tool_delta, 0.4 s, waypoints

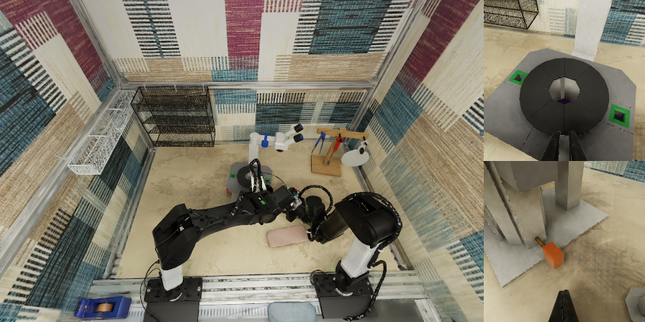R 178 840 444, -58 42 70, 77 0 64, 0. L 43 695 434, -18 48 86, 98 -1 21, 10. Camera 884, -1 77 63, 100 1 0

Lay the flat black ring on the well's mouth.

R500500500500500500500 L489500506501500501490
